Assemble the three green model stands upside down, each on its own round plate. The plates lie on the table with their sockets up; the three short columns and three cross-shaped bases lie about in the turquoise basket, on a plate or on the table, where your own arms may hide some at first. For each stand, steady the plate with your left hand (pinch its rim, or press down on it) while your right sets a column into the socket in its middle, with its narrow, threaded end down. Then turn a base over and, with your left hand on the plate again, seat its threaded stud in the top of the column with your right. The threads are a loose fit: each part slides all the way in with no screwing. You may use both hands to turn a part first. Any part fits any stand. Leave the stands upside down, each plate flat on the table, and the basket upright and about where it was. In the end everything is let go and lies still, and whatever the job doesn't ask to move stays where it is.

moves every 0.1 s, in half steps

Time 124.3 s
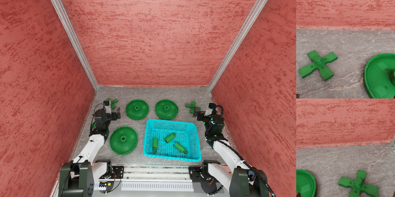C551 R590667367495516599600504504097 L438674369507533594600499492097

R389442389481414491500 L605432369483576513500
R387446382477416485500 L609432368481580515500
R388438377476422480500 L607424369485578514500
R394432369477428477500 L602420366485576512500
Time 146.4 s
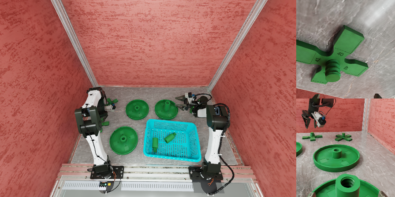C551 R553685393401499517517497599067 L412701360486595473565488425056

L478450518527506513500
L486458525525504508500
L492460523524502506500
L494458522524500504500
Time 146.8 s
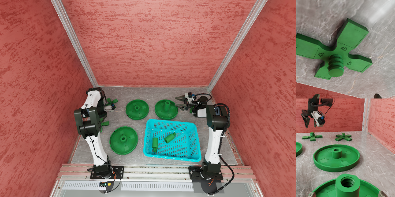C551 R553685393401499517517497599067 L410700359482595475563491423056

L495458520524500504500
L495458520522500504500
L498468515515500502500
L498484509509500502500
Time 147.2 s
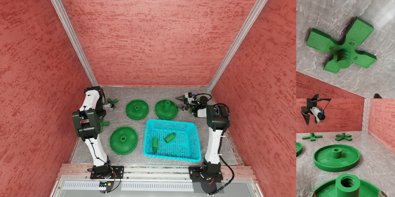C551 R553685393401499517517497599067 L409695361481597483563499423056

L500496506
L500498506
hold
hold
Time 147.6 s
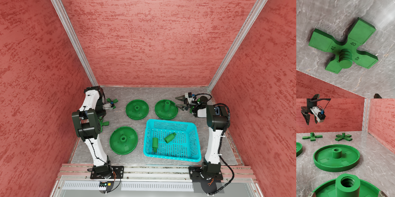C551 R553685393401499517517497599067 L409695362480597484563500422056

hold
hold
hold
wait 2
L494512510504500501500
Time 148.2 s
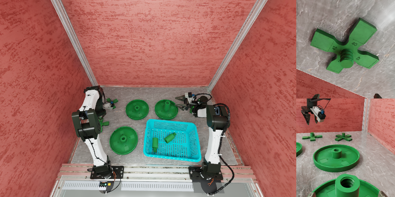C551 R553685393401499517517497599067 L409695362480597485563501422056

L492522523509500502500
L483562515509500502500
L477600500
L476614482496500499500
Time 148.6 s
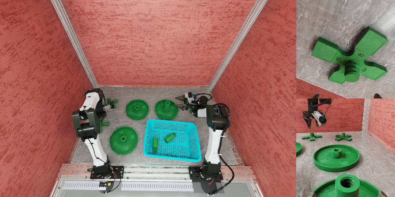C551 R553685393401499517517497599067 L407703362480597486564502423056

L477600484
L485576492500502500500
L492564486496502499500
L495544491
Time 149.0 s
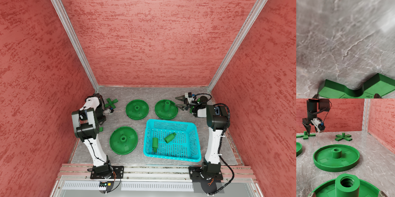C551 R553685393401499517517497599067 L405712360480597487564503423056

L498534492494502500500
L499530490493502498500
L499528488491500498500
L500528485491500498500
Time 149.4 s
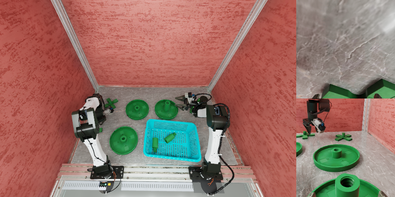C551 R553685393401499517517497599067 L404713361480597488564504423057

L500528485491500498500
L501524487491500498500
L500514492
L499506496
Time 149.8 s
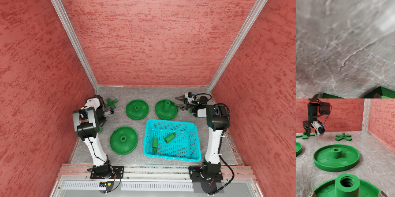C551 R553685393401499517517497599067 L404716359481597484564500423057

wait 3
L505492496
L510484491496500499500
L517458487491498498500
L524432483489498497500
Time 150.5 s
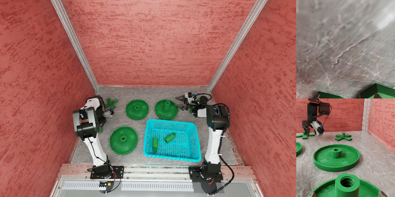C551 R553685393401499517517497599067 L405715358481596481564497423057

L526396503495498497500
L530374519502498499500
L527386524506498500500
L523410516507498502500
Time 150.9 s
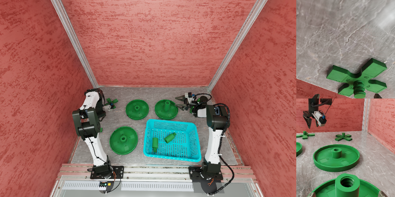C551 R553685393401499517517497599067 L407700363480597484563500422057

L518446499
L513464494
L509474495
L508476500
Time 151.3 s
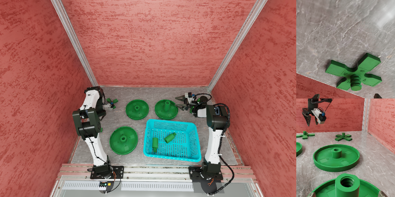C551 R553685393401499517517497599067 L408697362481596482563498422057

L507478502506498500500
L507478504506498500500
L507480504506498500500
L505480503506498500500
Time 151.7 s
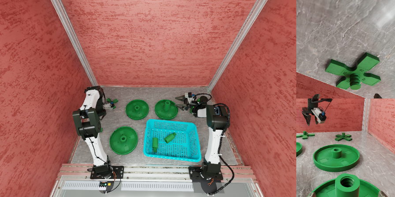C551 R553685393401499517517497599067 L409696363480596482563499423057

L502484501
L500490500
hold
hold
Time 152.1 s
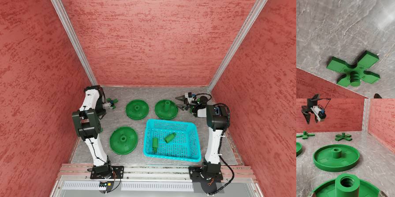C551 R553685393401499517517497599067 L409694363480597484564501423057

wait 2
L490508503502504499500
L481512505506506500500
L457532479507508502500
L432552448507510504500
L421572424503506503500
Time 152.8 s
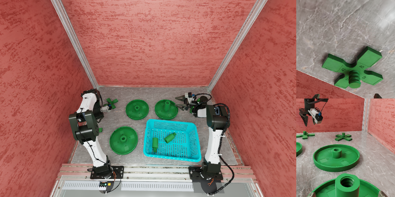C551 R553685393401499517517497599067 L403699356481597485564501423057

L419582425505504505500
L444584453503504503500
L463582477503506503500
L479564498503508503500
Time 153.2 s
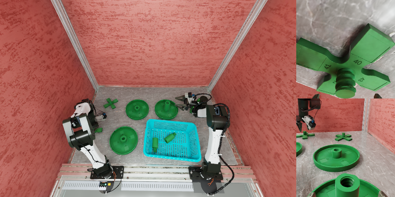C551 R553685393401499517517497599067 L395709345481597483566500425057

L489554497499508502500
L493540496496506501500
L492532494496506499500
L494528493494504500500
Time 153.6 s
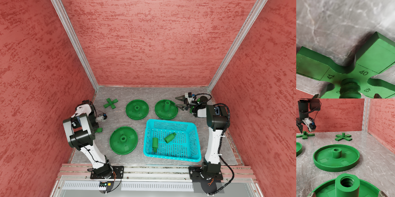C551 R553685393401499517517497599067 L395713346480597487564503423057

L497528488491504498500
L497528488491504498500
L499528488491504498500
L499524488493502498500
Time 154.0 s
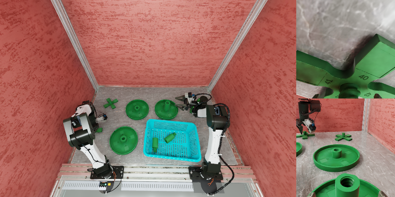C551 R553685393401499517517497599067 L395715345480597485563501423057

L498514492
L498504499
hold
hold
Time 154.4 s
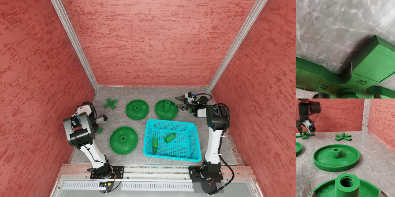C551 R553685393401499517517497599067 L394716345481597484563500422057

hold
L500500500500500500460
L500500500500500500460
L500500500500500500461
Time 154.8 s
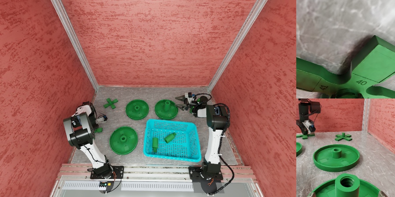C551 R553685393401499517517497599067 L394716345481597484563500422023

L500500500500500500477
L500500500500500500477
L500500500500500500477
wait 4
R495500505490500503500 L503496495498500501490
R489502511478502504500 L506492490496500499490
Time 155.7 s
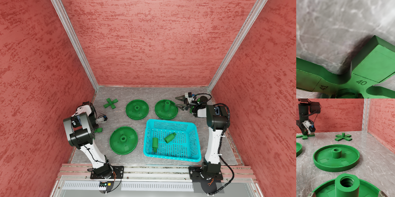C551 R553685393401498517517499599067 L394716345481597484563500422023

R468488525454502506500 L508472485493500498490
R446476538432502508500 L511452480491500496490
R419450539417500508500 L538422510515498486490
R397426532411498508500 L564396545542494478490
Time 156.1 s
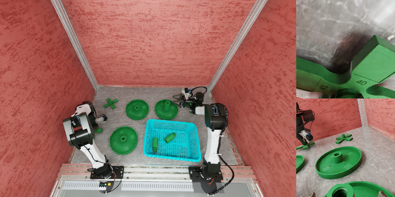C551 R549685399402500519518523595067 L395713343483597481563496423023

R393410517408500505500 L602376563568494469490
R396404506407502501500 L634368573587494462490
R405414487404504497520 L657378575595494459490
R412424472400506492520 L668396576596496457490
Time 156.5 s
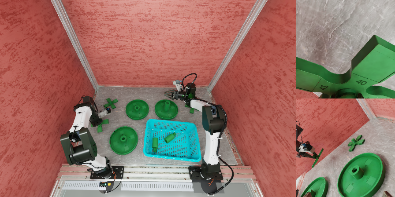C551 R530672403402508517518565574081 L414695351497598521564518425023

R419434454399506488511 L676404580599496454490
R425436438400508484500 L675400585603496451490
R435438416403508481500 L677388578603500443490
R444440401404510476500 L678372575603504437490
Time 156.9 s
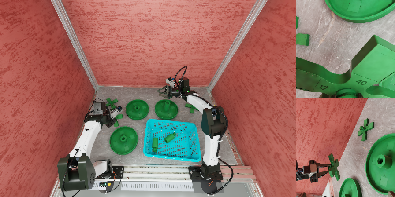C551 R518664397404523514527589536086 L442687357516580558567534434023

R460442384408510473500 L676362568600510433490
R471444371409512469500 L674354560597514430490
R487448356411512464500 L666350554591516430490
R499448347413514462500 L659346550587518431490
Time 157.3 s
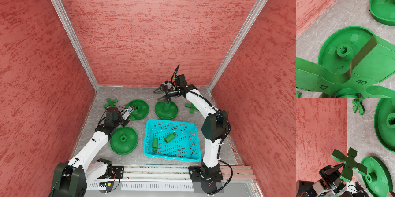C551 R512659384408540507540592499086 L466680361538553575570537439023

R508448348426512464500 L644360533574516436490
R514446355437510467500 L631382518563516441490
R514450384459506478500 L596406503545512452490
R509452412475502486500 L566420498536510463490
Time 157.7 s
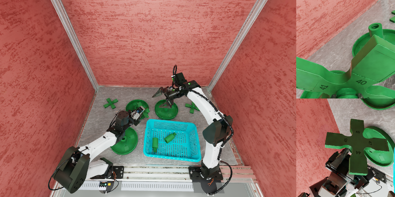C551 R512652366417556496554578468086 L490674363557526578569535437023

R506464440486500495500 L531422500529504471490
R503468460494498500500 L515428502525500477490
R502468468 L507438502519500480490
R498466471 L506446500516500483490
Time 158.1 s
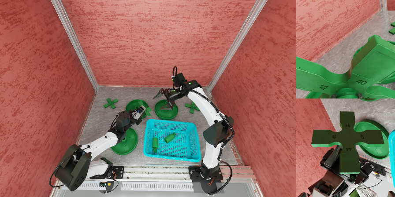C551 R513652363419559494557574463086 L492671363559519579571534438023

R497464474504496505500 L506452500515500486490
R498466476504496505500 L506454498515500486490
R496468478505496505500 L506458498513500488490
R497472482504496505500 L504464499512500491490
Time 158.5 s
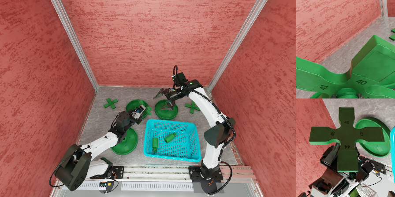C551 R513649361419558494556575465086 L493668363559514579572533440023

R497484488 L500472500509500493490
R497496497 L499482498505500496490
R498504499 L499488498
R498504501 L499492498
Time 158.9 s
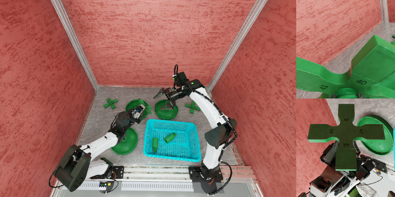C551 R513647359418557494556576466086 L493665363560511580573533441023

R498504501
R499506502
R499506502
R499506502
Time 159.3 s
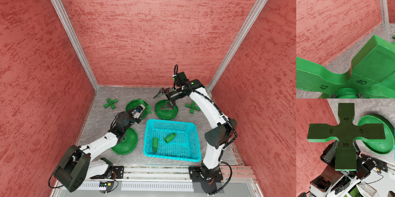C551 R513647359418557494555576466086 L493665363560510580573533441023

R499508504
R499508504
R499506504
R499506502
R499506502
R499506502
R499506502
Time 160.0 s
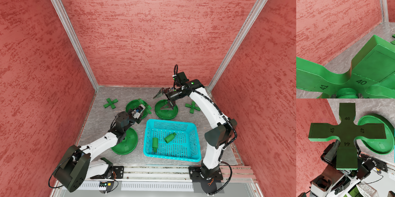C551 R513647359418557494555576466086 L493665363560511579573533440023

R499506502
R499504502
hold
hold
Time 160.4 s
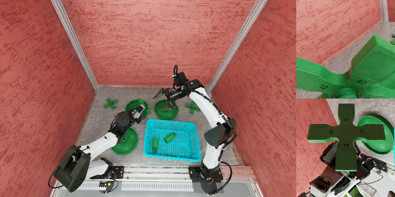C551 R513647360418557493556576465086 L493665363560511579573533440023

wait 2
R495500504501500502500
R488502508501500504500
R468516511
R450532514
R439544506
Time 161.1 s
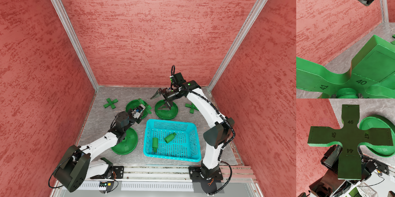C551 R508650360417556492555577467086 L493665363560511579573533440023

R441548504494502500500
R451540503496504499500
R460532507499506498500
R472526505499506498472
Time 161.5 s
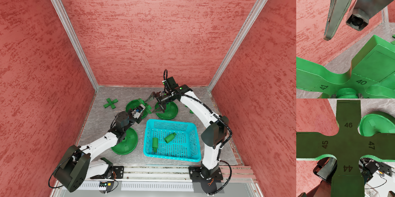C551 R500656358417555489555576466080 L493665363560511579573533441023

R481524505499506496472
R489518507499506496485
R496514509499506496500
R500512508499506496500
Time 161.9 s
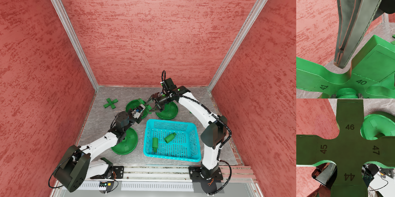C551 R498657358417554489555577466059 L493665363560511579573533441023

R502512508499506496500
R504512507498506494500
R504512507498506494500
R504508505
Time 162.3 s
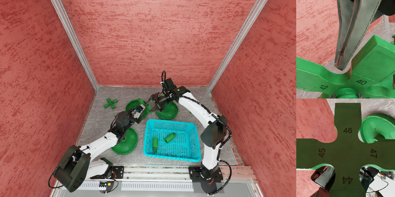C551 R498658359417555490555576465059 L493665363560511579573533441023

R503506503
R501506502
hold
hold
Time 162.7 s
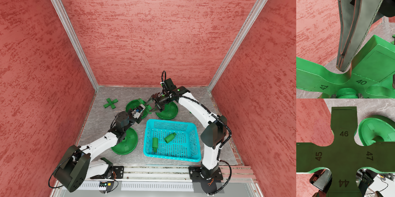C551 R498658359418557491556575464059 L493665363560511579573533441023

hold
hold
R499500498501498502460
R500500500501498502460
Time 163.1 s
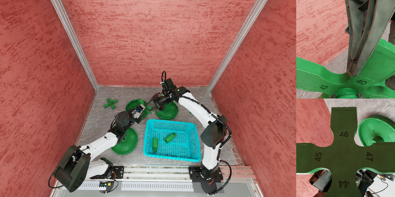C551 R498658359418556491555575464037 L493665363560511579573533440023

R499498498501498502460
R499500498500500500469
R499498498500500500469
R501500498500500500469
R499500498 L498498501502500499527
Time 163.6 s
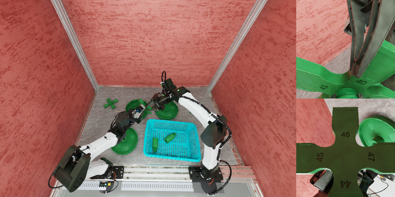C551 R498659359418556491555575464032 L493665363560511579573534440024

R499500498 L500498500502500499527
R501498498 L500498500502500499523
R500494500
R501492502 L500506500
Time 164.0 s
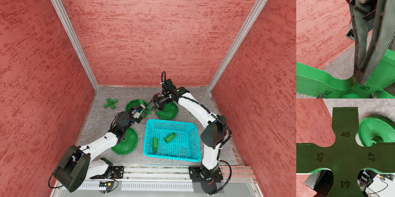C551 R498659359418557491556575464032 L493664363560510579573534441049

R501492502 L500506500
R500492500 L495512495495500504500
R500492500 L491518490493502504500
R502494499 L479530452485510506500
R502494499502498501490 L470548415475516509500
R515502502513492494490 L463552450457526503500
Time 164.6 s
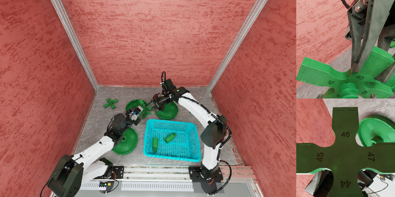C551 R498659359418557491556575464032 L489661357562509578571534439049

R529508507522486488490 L468554505441534497500
R555508520542476478490 L465574578437540503500
R575512533557466472490 L475590604439552506500
R599520550567458465490 L483614604465562516500
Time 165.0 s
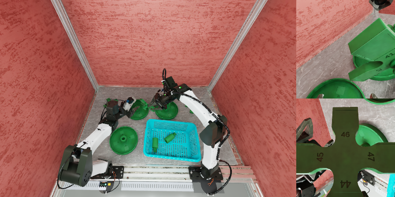C551 R504658361424564494565575487032 L479668374569527567564519426049

R609526557570452460490 L492618593493570521500
R610536559570446454490 L548622561510572520460
R607542558567442450490 L595622536516572520460
R606548562567440448490 L639606499517566518475
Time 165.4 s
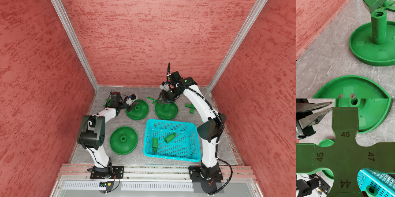C551 R518661372438578505576559528032 L484686390582535545537527411007

R606548570567438448490 L658590479519560516500
R609542586574440451490 L655582462516552514500
R606532599579440454490 L648582457514546513500
R608536591573450457490 L616576462509534510500
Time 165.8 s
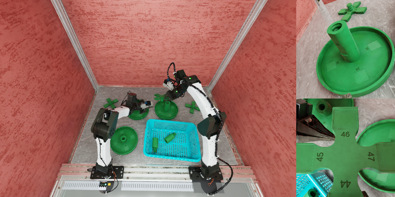C551 R533667384453586518573526564032 L511696385590537524509538408001

R607538579566460461490 L587574468507526509500
R579540547545474473490 L552568479502514508500
R549524528534484487490 L534564489499508504500
R521508517524490496490 L519566493495504504500
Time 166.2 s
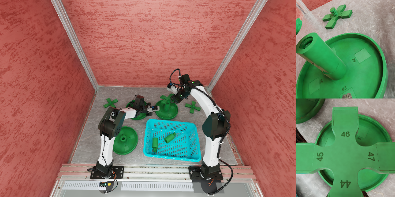C551 R545679389462589525566507575032 L521702382591538519501543410001

R512506505516494498490 L511568495493502504500
R506494507513498501490 L509564493491502505500
R506488507511500501490 L506558492491502505500
R502482506511500501490 L504550491493502504500
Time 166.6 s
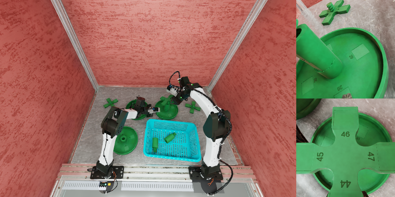C551 R546683390463589526564504577032 L522707382590538518500543410001

R499486504509500502490 L502548491492502502500
R500492500507500502490 L501552487492504502500
R504492501507500502490 L498558486490504503500
R504492499 L497562482489504505500
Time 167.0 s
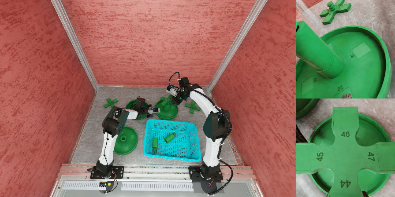C551 R545685391462589528564503577032 L523709383591537519501545410001

R504490499504500501490 L494562479487504506500
R503486497 L494556479487504506500
R505486496 L494552479487504506500
R505484496 L494550479487504506500
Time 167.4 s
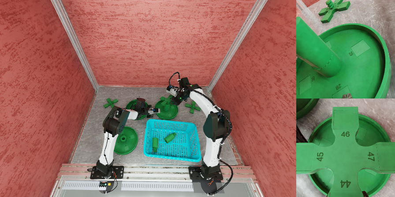C551 R545685391462588528564503577032 L523710383591538519500545411001

R505484496 L494550479487502506500
R505484496 L494550479486502504500
R505486496 L494550479486502504500
R505486496 L494546477487502506500
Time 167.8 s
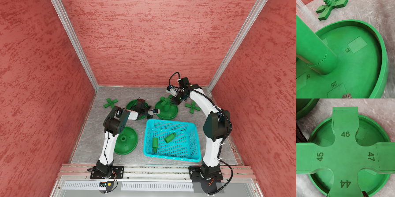C551 R545685391462588528564503577032 L522712383590538519500544410001

R503486497 L497530482488502503500
R501490496 L496524485491502505500
R501498496 L496522485490502503500
R501504498 L496522485490502503500
